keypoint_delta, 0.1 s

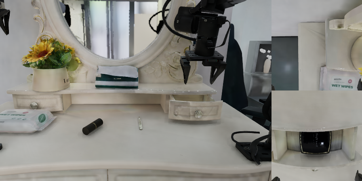R 207 121 611, 1 97 25, 100 -1 2, 80. L -487 -28 672, -2 90 44, 100 0 3, 92. Camera 269, 0 25 97, 100 -1 0

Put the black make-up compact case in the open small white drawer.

R497493502496500502505501499 L500500500500500500500500500
